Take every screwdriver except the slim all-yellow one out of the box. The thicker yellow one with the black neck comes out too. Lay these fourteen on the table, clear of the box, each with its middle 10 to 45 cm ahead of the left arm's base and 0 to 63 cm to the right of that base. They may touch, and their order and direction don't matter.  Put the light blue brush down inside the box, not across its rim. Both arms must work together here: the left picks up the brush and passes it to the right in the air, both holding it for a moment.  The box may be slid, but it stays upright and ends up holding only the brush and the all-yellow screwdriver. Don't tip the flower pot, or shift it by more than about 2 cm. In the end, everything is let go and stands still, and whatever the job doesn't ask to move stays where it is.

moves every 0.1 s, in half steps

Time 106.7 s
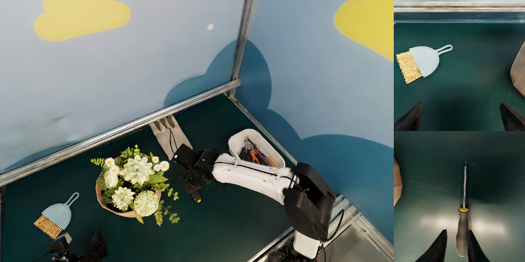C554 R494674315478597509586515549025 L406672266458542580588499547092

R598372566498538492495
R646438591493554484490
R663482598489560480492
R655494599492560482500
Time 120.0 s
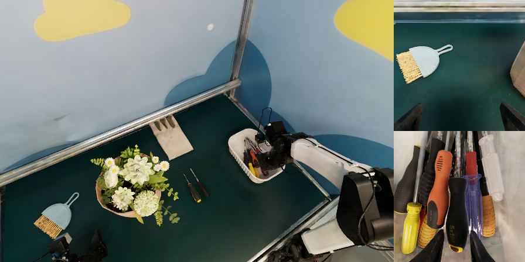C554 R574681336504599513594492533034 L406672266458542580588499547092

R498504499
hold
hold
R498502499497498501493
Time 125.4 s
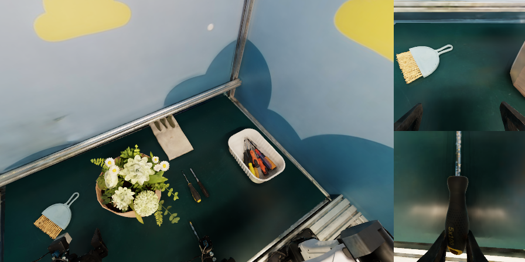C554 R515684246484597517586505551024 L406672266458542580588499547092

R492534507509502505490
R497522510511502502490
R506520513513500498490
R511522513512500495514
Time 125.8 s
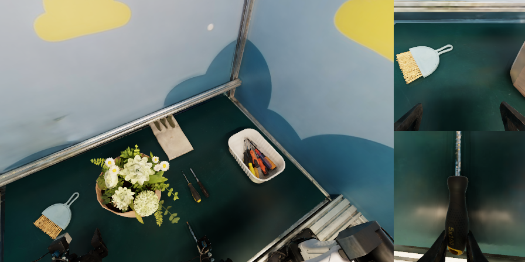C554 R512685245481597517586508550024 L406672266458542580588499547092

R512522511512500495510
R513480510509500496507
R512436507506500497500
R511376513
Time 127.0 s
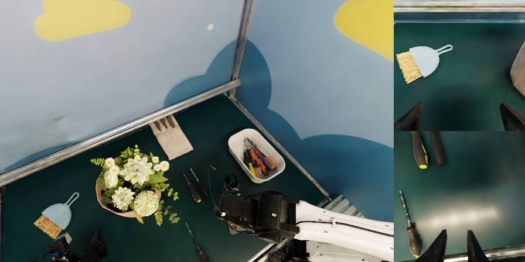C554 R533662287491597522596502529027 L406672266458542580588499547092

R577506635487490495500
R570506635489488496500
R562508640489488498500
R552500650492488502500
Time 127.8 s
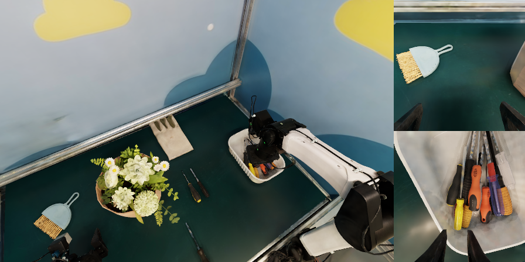C554 R560666338502599512599496516027 L406672266458542580588499547092

R541494616497494505500
R520492562497492505500
R503492523497492505500
R495492497496492507500
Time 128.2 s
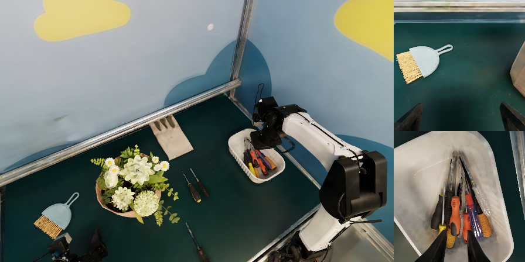C554 R565667350503599512599495516027 L406672266458542580588499547092

R493492496496494507500
R492492498498496508500
R491492499498496508500
R493492500499498506500
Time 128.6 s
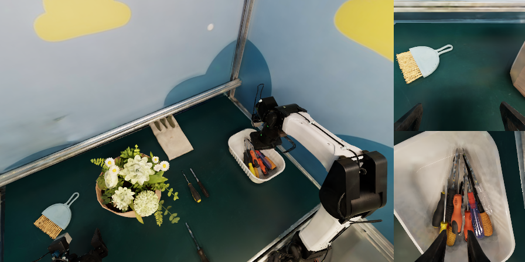C554 R565666349501599511598497518027 L406672266458542580588499547092

R495494501
hold
hold
hold
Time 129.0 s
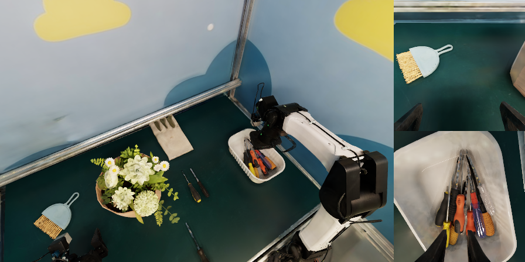C554 R564665349499599511598499519027 L406672266458542580588499547092

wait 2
R506524501
R512546500
R511568497
R509582496
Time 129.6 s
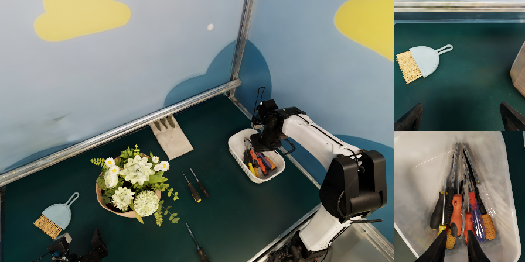C554 R565671348500600509598499518027 L406672266458542580588499547092

R502570504
R500556507
R498544508506498501500
R497542505506498501500
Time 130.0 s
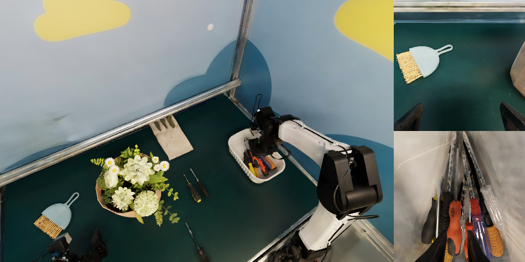C554 R565679348500600509598499518027 L406672266458542580588499547092

R496544502
R497546501
R497534501
R498524499
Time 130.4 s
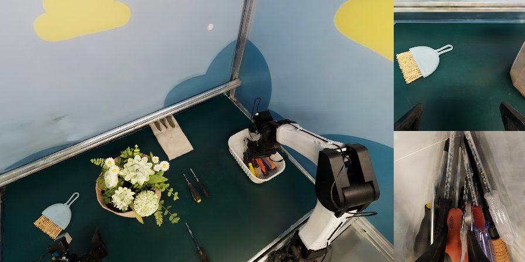C554 R565684349499599511598499519027 L406672266458542580588499547092

R498514499
R499514495
R501512491498500499495
R499512490498500499495
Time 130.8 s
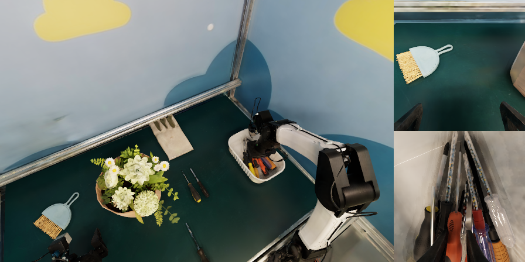C554 R565684350499599512598499519024 L406672266458542580588499547092

R501512491498500499490
R501512491498500499490
R502490489497500498490
R503468490498500496492
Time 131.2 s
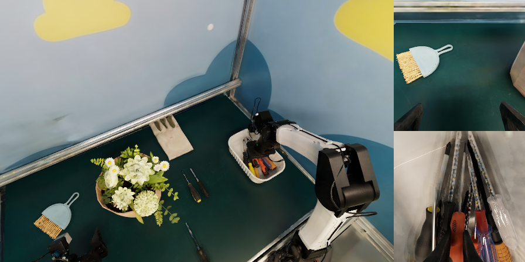C554 R565684349498599512598500519017 L406672266458542580588499547092

R503430490498500496495
R503394495499500497495
R487364495504494500505
R473350482507488500500
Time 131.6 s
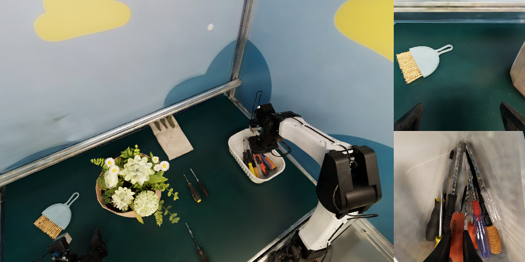C554 R565676350498600509598500519017 L406672266458542580588499547092

R435388444503468499500
R400432412499450497500
R391468400497444498500
R403484407497448498500
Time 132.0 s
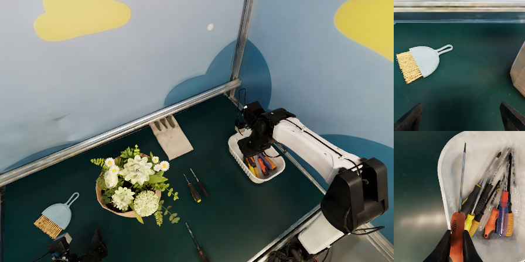C554 R548664339496599510591499542017 L406672266458542580588499547092

R447486444500468500500
R478480474503484502500
R498478492505494503500
R500476496505498503500
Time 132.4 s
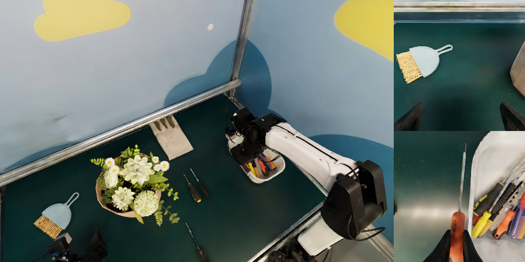C554 R543665334497600508586499552017 L406672266458542580588499547092

R502476497505498503500
R502478497505498503500
R501480498
R501488498
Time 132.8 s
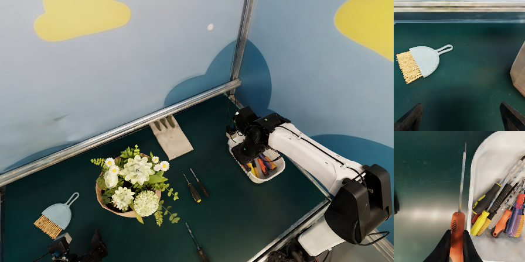C554 R543662334495599510585499552017 L406672266458542580588499547092

hold
hold
hold
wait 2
R486504471
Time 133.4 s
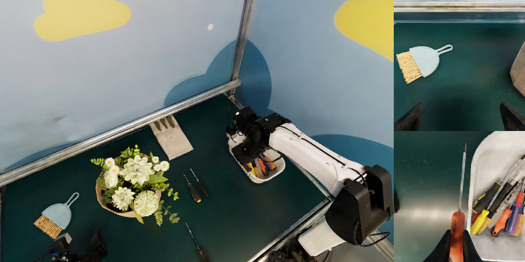C554 R544662334495599510585499553017 L406672266458542580588499547092

R477506440501502503500
R462510395501504505500
R444506369505504507500
R435506361506506510500
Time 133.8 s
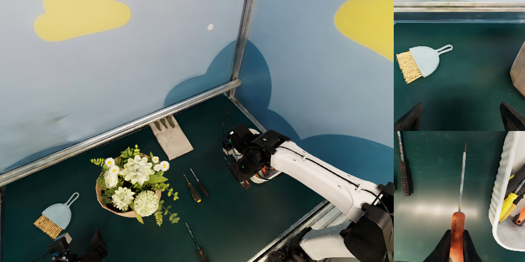C554 R538663315494599508583501556017 L406672266458542580588499547092

R436508364506512510500
R439514366506516510500
R441516367504518509500
R441514367506520510500
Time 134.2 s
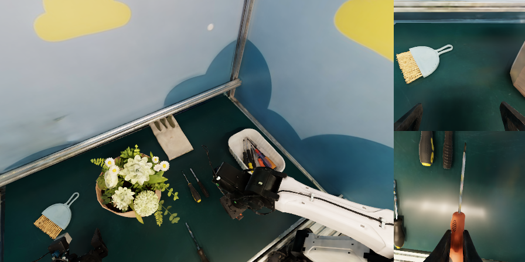C554 R528665290490599508581503558017 L406672266458542580588499547092

R440514368506522510500
R440516368506524510500
R441520371505526512500
R453550406506526510500
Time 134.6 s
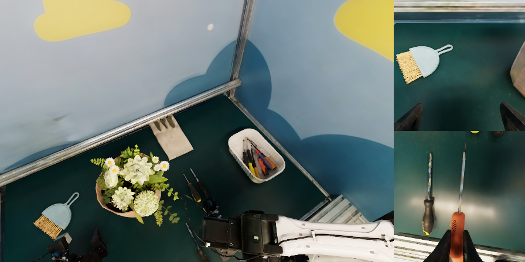C554 R519667265486599509581506558017 L406672266458542580588499547092

R463584440506524506500
R479604481507522504500
R481606501506518506500
R478584506506512510500
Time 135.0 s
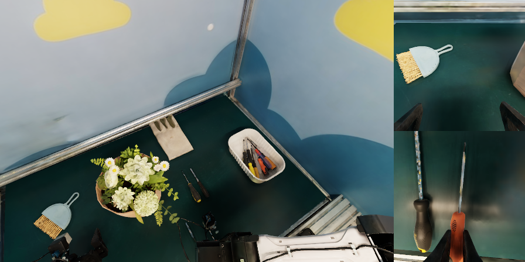C554 R519683260490599511585503552017 L406672266458542580588499547092

R472566505506508513500
R472538505507504511500
R477522503507504508500
R485512503506502506500
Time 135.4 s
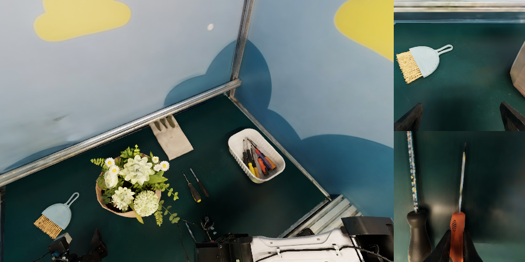C554 R517688260485598511586507550017 L406672266458542580588499547092

R492510502505502503500
R498512503504502500514
R500512504505502499510
R502474504505502499506
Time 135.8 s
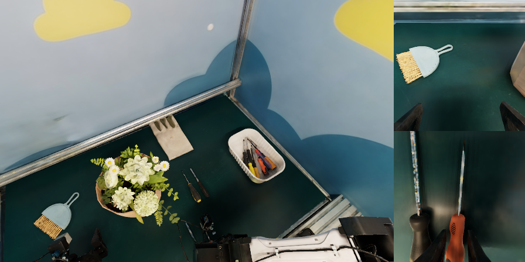C554 R516689261484598512586508550028 L406672266458542580588499547092

R501432503
R500372507
R500328512
R534350557501502498495
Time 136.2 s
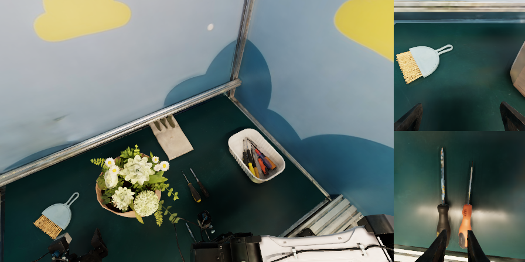C554 R512671261479597513586511550026 L406672266458542580588499547092

R576396600500502488495
R614460638499502478495
R618488640496494479500
R608500634495486485500
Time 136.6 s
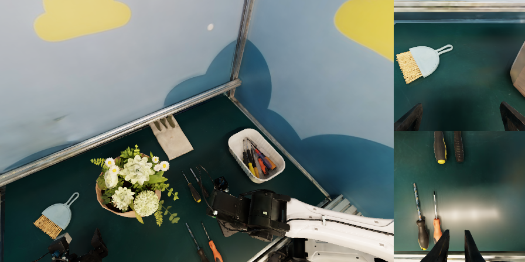C554 R527662285487598516592505540021 L406672266458542580588499547092

R599506629493482489500
R590504628492478493500
R582504630493476496500
R574504635495476497500
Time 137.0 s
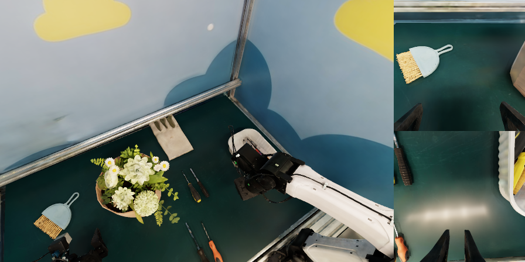C554 R545665308495599511593501537021 L406672266458542580588499547092

R565496644499476502500
R561490651502478504500
R563490654502480504500
R565492655502482504500
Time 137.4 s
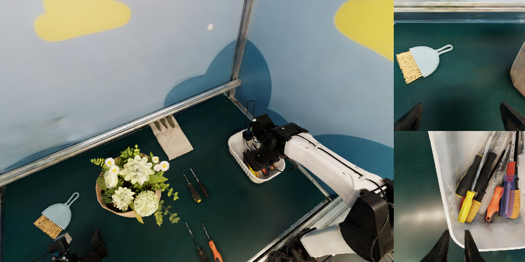C554 R558666333498600509592499539021 L406672266458542580588499547092

R568492655502484504500
R560492632501486503500
R551492608501486503500
R526492554498488503500
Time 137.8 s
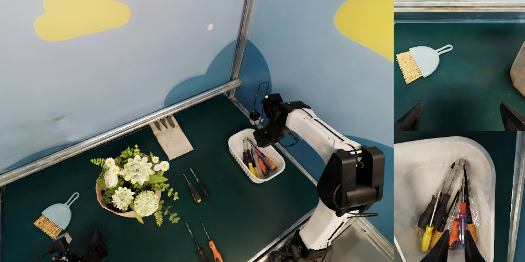C554 R569667356499599512591496540021 L406672266458542580588499547092

R508492518497490505500
R498492496495492504500
R495490497497494505500
R496490500499496506500
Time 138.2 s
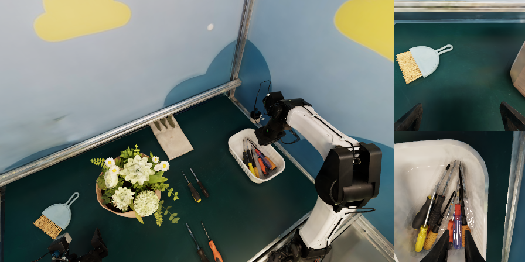C554 R570667356499599511590496542020 L406672266458542580588499547092

R495490501499496506500
R495492501499496506500
R496494500
hold
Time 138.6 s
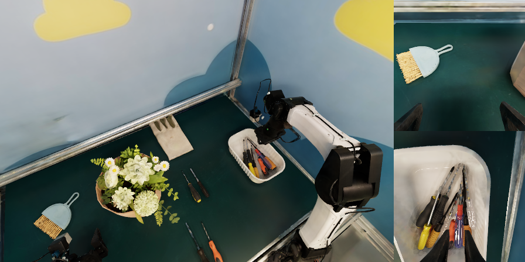C554 R569666357496599510589499545020 L406672266458542580588499547092

hold
hold
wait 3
R504524505501502498500
R507550508501504498500
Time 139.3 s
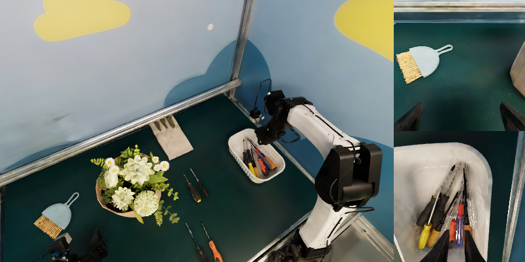C554 R569667356496599510589500545020 L406672266458542580588499547092

R506574506
R506590501
R504576505
R502556508
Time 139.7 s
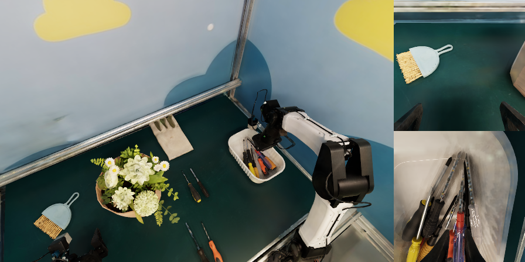C554 R570678355496600506590501544020 L406672266458542580588499547092

R502542513507502500500
R499538509507502500500
R500542504
R502544501
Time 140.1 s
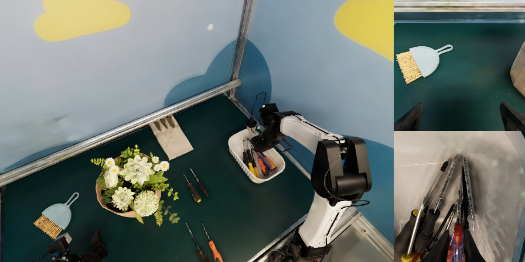C554 R570684357496599509590500544020 L406672266458542580588499547092

R502534501
R500524500
R503514499
R503512499
R503512499501502498493
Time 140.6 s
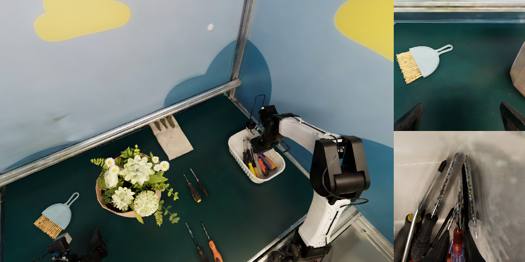C554 R570686357496599509590500544019 L406672266458542580588499547092

R503510499501502498493
R502512497500502500489
R501510494498502499491
R501490494498502499492
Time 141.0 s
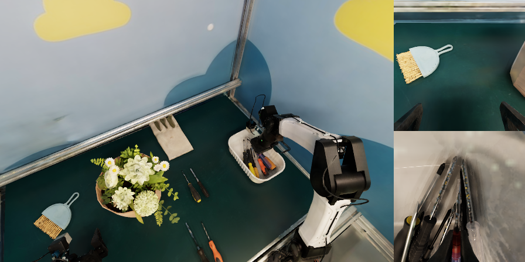C554 R570686357496599511590499544011 L406672266458542580588499547092

R501470494498502499495
R501434494498502499495
R500400496
R496362495
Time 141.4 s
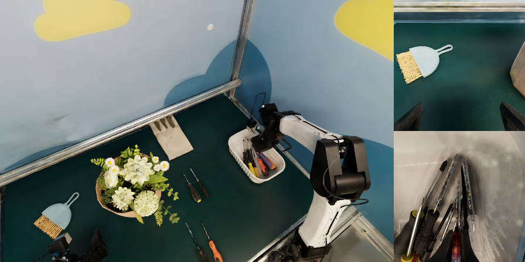C554 R570681357496600509590500543011 L406672266458542580588499547092

R490338490
R455364451503496499490
R424402412498492499490
R393446381494488499490
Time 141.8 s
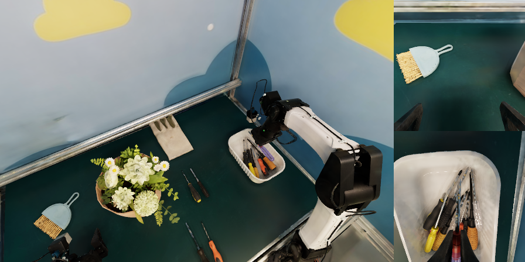C554 R562665353495599512589499546011 L406672266458542580588499547092

R385470376494488499490
R403478393497494498490
R418476414503498499490
R455472451504504500490
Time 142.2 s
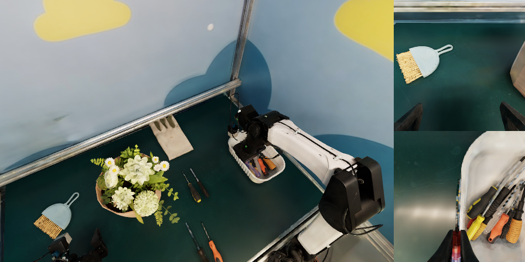C554 R546666338495600507585501553011 L406672266458542580588499547092

R482470476506506501490
R500470493506506501490
R506470497507504500490
R506470497507502500490
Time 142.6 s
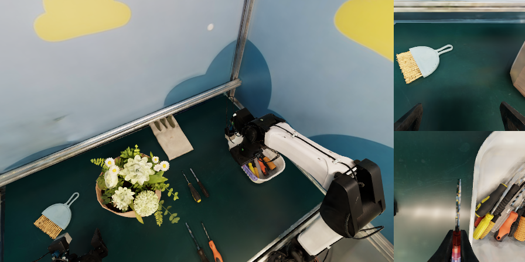C554 R543666334495600506586501552011 L406672266458542580588499547092

R504470498506502501490
R502474497
R501484498
R500492500
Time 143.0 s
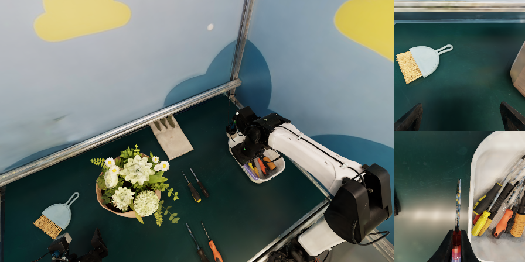C554 R543662334495599510586500551011 L406672266458542580588499547092

R499496502
R498496503
R498496503
R498496503
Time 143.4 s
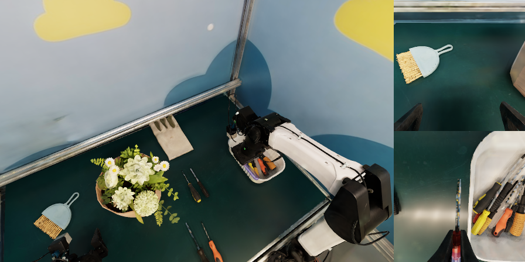C554 R543662334495599510586500551011 L406672266458542580588499547092

hold
hold
hold
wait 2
R466508494502498501490
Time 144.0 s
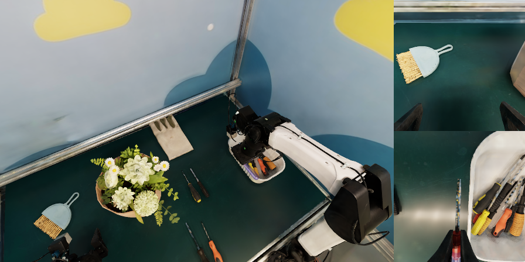C554 R543662334495599510586499551011 L406672266458542580588499547092

R433514492503500502490
R389522484507500504490
R355532483510502506490
R347544485512506507490
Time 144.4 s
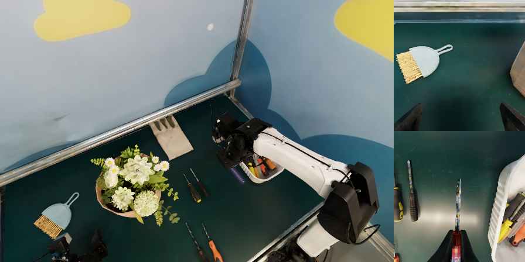C554 R526664330493599513584499554011 L406672266458542580588499547092

R346550490512510507490
R386572501510512506490
R422594508509512505490
R465608512507510504490
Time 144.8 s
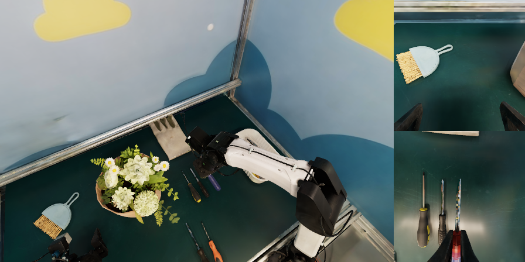C554 R508673327490598517584499554011 L406672266458542580588499547092

R489616512504508500490
R496604511503506499490
R493586512504504500490
R494558510
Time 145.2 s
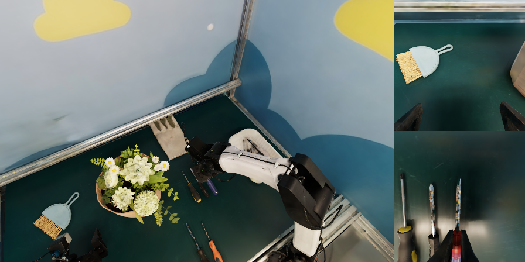C554 R508686328491598517586499551011 L406672266458542580588499547092

R498538508
R501528505
R503526502
R507528500499502497514
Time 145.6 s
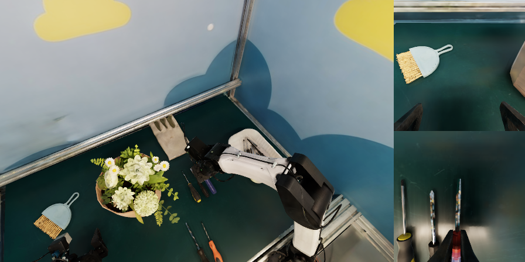C554 R507686329489597520586499551012 L406672266458542580588499547092

R508528498498502496510
R509490496498502496508
R506448497
R507386500
